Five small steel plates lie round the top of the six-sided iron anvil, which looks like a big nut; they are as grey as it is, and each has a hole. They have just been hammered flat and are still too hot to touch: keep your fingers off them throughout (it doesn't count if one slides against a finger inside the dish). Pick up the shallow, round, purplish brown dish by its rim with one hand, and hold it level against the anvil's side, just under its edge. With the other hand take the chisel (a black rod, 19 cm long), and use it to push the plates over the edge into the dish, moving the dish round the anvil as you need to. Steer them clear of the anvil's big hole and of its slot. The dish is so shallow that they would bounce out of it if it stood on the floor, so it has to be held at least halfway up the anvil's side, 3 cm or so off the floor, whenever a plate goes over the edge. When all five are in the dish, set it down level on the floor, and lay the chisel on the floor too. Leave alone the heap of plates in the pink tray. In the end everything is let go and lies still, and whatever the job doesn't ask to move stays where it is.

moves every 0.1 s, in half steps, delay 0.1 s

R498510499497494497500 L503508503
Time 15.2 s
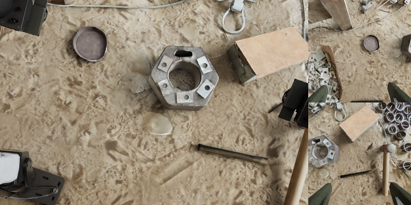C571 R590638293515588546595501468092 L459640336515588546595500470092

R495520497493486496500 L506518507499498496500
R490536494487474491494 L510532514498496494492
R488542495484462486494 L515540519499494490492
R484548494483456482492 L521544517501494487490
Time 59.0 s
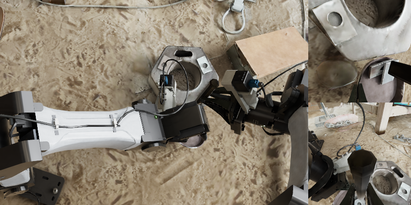C571 R548665305416538539543501590020 L537700299532588534595470489004

R490466511517504495490 L468504482500494500497
R491480536514506498490 L443506472499490498497
R491492546503508503490 L412510474500480500497
R493498545494510508490 L396518482499470502497
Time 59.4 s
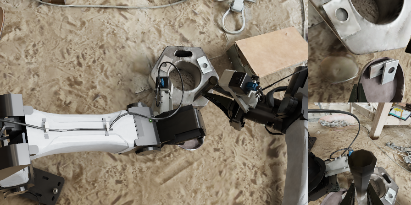C571 R547660311420537547544485588020 L531698296533587536594467493004

R495496543492512508490 L392524491500464506497
R496496549494512508490 L392526508500460506497
R495498553496514507490 L397526523499458504497
R497502544493512506490 L412524526499464504497
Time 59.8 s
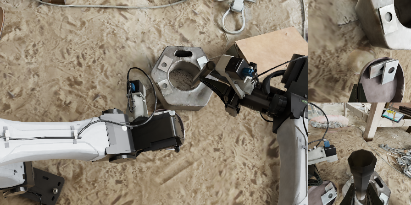C571 R546659318422535552548481586020 L520698296528587540594466508004

R493516529486508508490 L416524543500462506497
R491524521485504506490 L425524551500464508497
R491528521487500506490 L429526552500466508497
R496526518490500503490 L442526530501476510497
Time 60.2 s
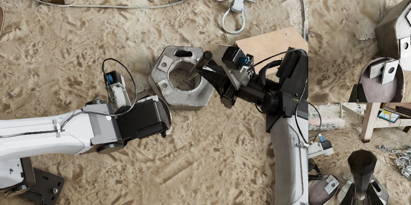C571 R544660320422535552551487585020 L512697305522587545590464525004

R496526518492500502490 L448526524499482511497
R494524516494498502490 L454526522498484509497
R491526515494496502490 L455526524498484509497
R493526514494496502490 L461524519498486509497
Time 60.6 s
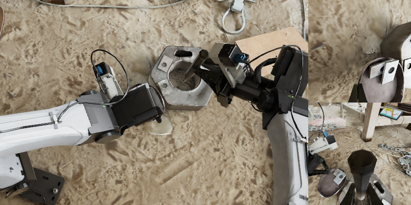C571 R543662321421536550550491586020 L508697310518586547588464532004

R497520511 L468524511498490509497
R494516510496498499490 L477524508498494509497
R490516509498496499490 L485522506498496509497
R486518510496496501490 L492522508499496511497
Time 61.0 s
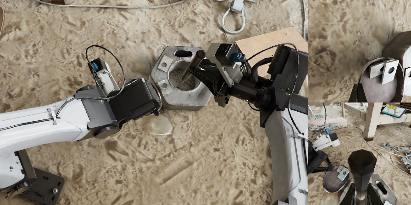C571 R542663321420536548549492587020 L507697311517586548587464535004

R488518509496496501490 L494520510498496509497
R492518508 L497516511498496509497
R494518510 L499510511500496506497
R499516511 L498510509500498506497
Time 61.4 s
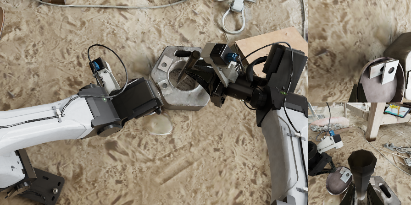C571 R540664321419536546547493588020 L508698312515587547587466536004

R501514510 L493514506500498506497
R501512510 L491516504500498506497
R501512510 L490516503500496506497
R501512510 L490516503500496506497
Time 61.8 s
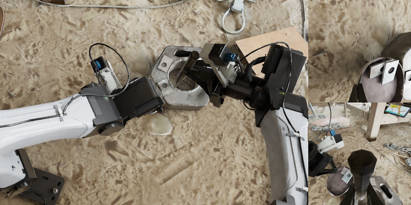C571 R539664321419536546547493588020 L508698312515587547587466536004

R502512508 L491516504500498506497
R502508506 L491514504500498506497
R501502504 L490514503500498506497
L490514503500498506497
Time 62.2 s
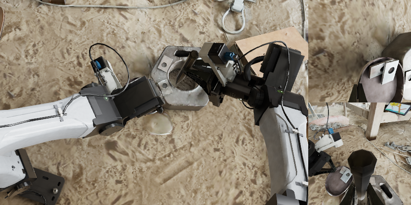C571 R540666322419537546547494588020 L508698312515587547587466536004

L490514503500498506497
L490514503500498506497
L487510499500498506497
L484506496500498506497
L478504489500498506497
L475500482
L471506483
L467508486
